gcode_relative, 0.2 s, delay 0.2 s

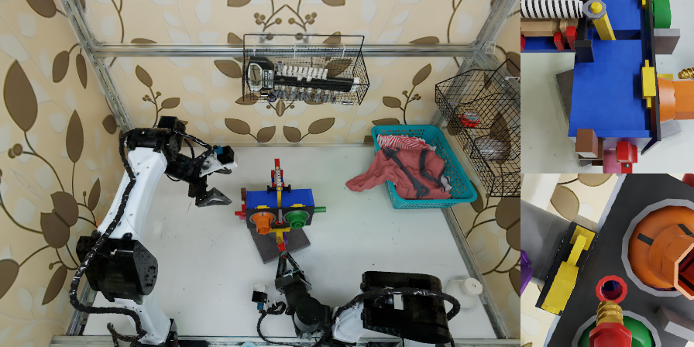R 215 3 128, 97 24 -2, -8 42 91, 15. L 340 153 278, 8 -74 -67, -100 -7 -4, 89. Camera -120 54 893, 63 2 -78, 1 -100 -2

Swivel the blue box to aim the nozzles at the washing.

T1 G91 G1 X-0.7 Y-0.4 Z0.0 A-0.1 B-0.1 C0.1 S0.0
T2 G91 G1 X-0.3 Y0.2 Z-0.3 A0.1 B0.0 C0.2 S89.7
